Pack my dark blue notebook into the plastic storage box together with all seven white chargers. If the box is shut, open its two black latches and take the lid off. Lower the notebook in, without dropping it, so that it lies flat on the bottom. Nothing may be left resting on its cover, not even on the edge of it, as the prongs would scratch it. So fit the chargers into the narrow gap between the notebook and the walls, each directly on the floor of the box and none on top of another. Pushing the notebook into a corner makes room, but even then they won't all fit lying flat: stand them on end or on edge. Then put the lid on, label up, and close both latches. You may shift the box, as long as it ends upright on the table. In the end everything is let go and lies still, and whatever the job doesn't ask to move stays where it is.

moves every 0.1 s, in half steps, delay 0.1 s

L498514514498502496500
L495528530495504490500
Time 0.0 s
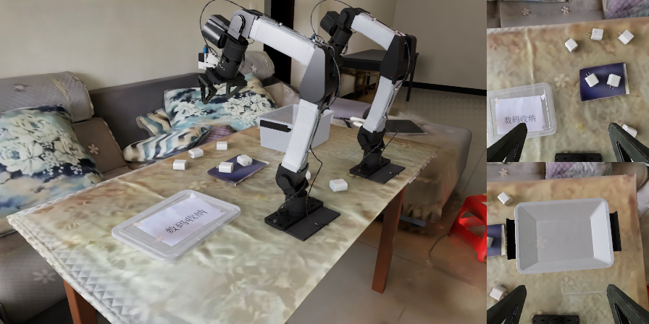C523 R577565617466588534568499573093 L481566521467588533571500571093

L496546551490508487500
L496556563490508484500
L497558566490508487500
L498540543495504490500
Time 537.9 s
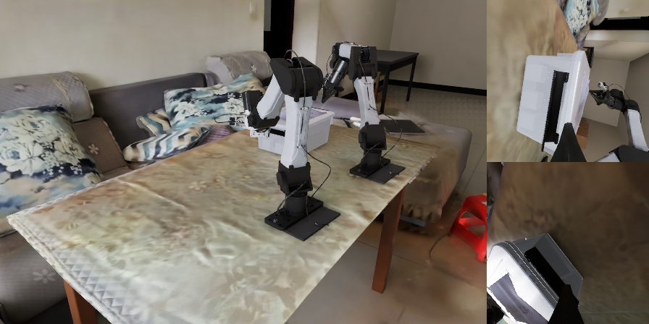C523 R594604666459591495590542513000 L523604584526532591506405531000

R494504498500494497500 L495490490
R494504498500494497500 L495490490
R496504499500494497500 L495490490
R494504500 L495490490
R494504500 L495490490
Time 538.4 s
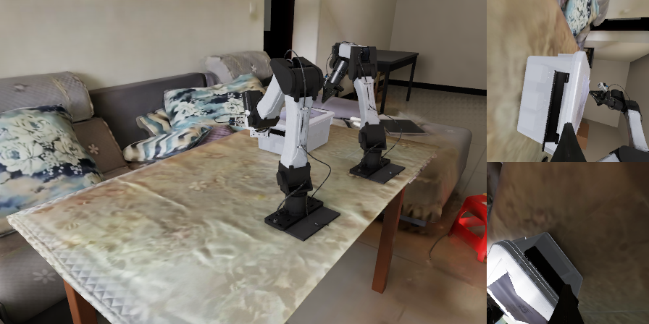C523 R594604665459591494590542513000 L523604584525532591506405531000

R494504500 L494490495
R494504500 L495496496
R494504500
R494504500
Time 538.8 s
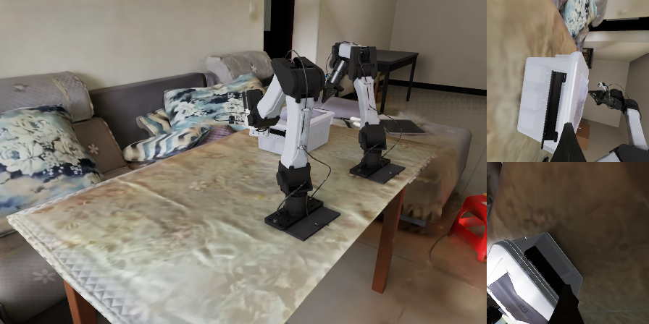C523 R594604665459591494590542513000 L522602583524531592508405530000

R494504500
R494504500
R496504502
R497502500
hold
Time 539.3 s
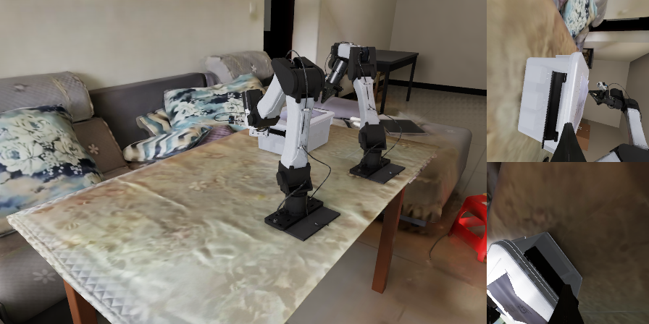C523 R593604665460591494590541515000 L522602583524531592508405530000

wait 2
R500508497 L502510501
R500516494 L502522504
R499530489 L506534508
R498536487 L508548512
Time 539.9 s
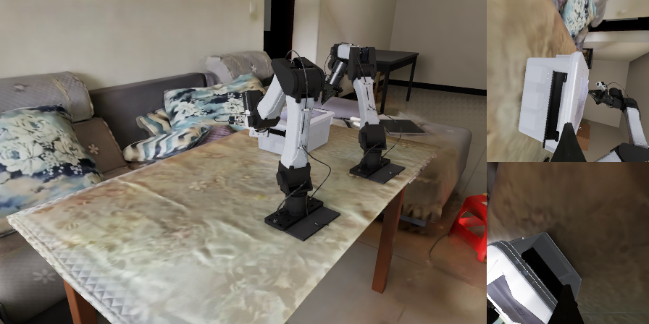C523 R593608665460591493590541515000 L522603583524529593509404528000

R498532487 L511564512493502496500
R498526487 L514566515491502495500
R499524489 L518562516494502495500
R499520489 L521562515495502496500
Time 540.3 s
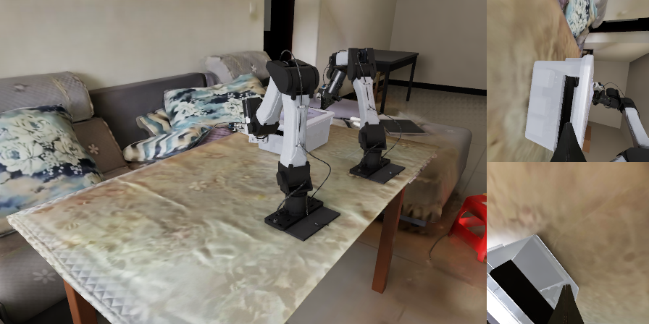C523 R593618665460591490590541514000 L522610585523530592509405529000

R498516487 L521566513494500495500
R496512486 L518566513492500494500
R492502482 L518560516494500495500
R488492480506502500500 L520552517494500495500
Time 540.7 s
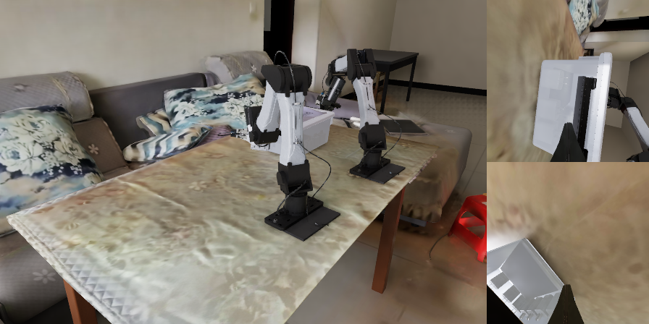C523 R592625664460591490590541515000 L523618587523530592509405529000

R485482477506502500500 L522534521497500495500
R487476478507504501500 L520520525
R492476482506506502500 L518508526
R496476486504506501500 L515504529
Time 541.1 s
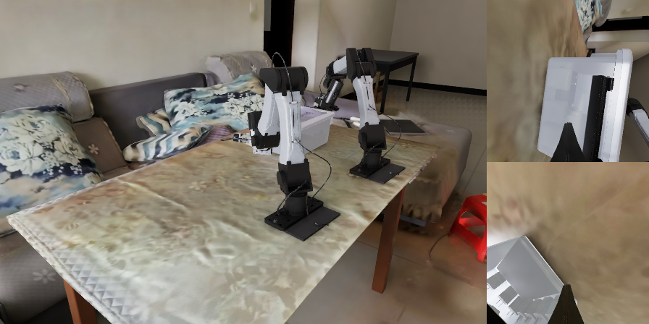C523 R590626661461591490590540517000 L526622588524532592509405531000

R498476490504506501500 L514498533
R497476492504506501500 L515500531
R498476493504506501500 L512502526
R498476493504506501500 L509504523
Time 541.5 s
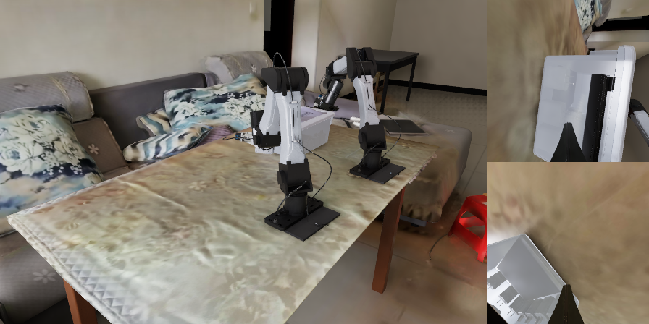C523 R589626660461591490590540516000 L528621590523531592509405530000

R498476499506506502500 L507506516
R497476503507506501500 L509506511
R499476502507504501500 L509506511
R499476502506504502500 L509506511
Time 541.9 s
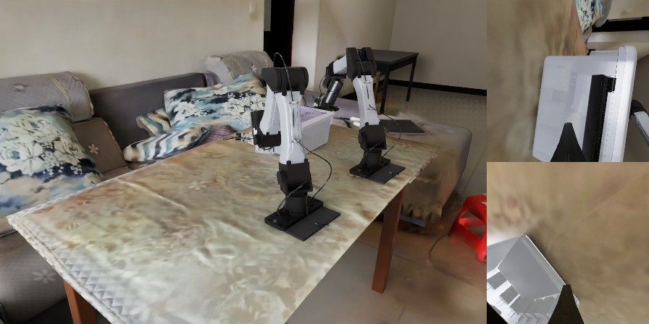C523 R589626660461591490590540516000 L528621591523531592509405530000

R499476502506504502500 L511506512
R499476502506504502500 L511506512
R499476502506506502500 L509506511
R499476502506506502500 L509506511
R499476502506506502500 L509506511
R499476502506504502500 L509506511
R500476500506504502500 L509506511
R500478500506504502500 L509506511
R500478500506504502500 L508506509
R498480499504504501500 L503500508
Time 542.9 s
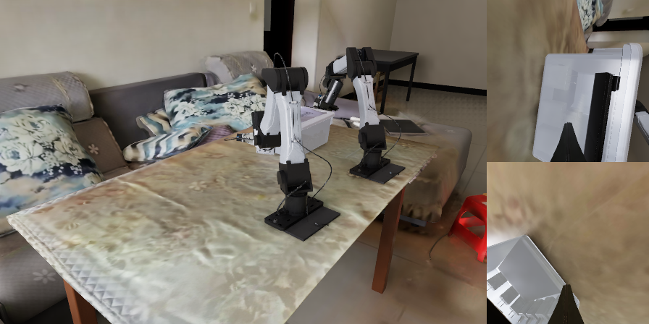C523 R589626661461591491590540516000 L529623591524532592508405531000

R500482497 L501494508
R500482497 L498492509
R500482497 L499494507
R500482497 L499494507
R500482497 L499494507
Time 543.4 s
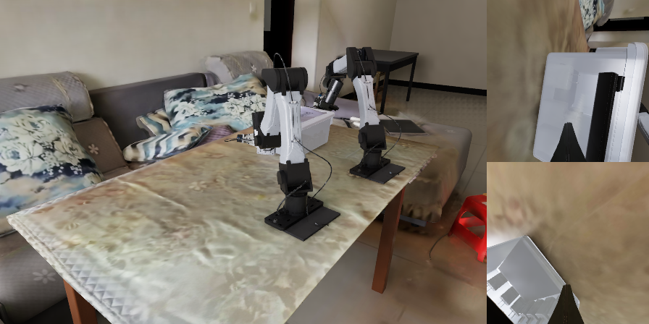C523 R589625661461592491590540516000 L529623591524532592507405531000

R500484497 L499494507
R500492497 L499494507
L499494507
L499494507
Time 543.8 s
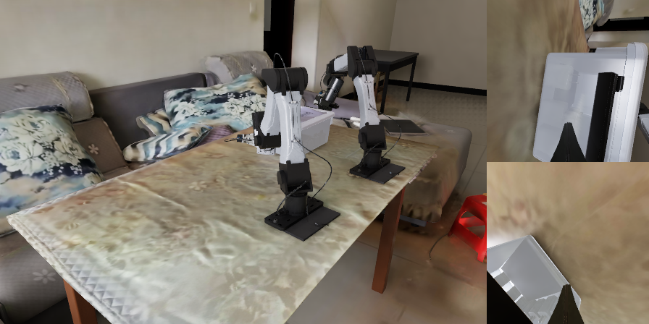C523 R589623661460592493590540516000 L529623591524532592507405531000

L499494507
L500496506
hold
hold
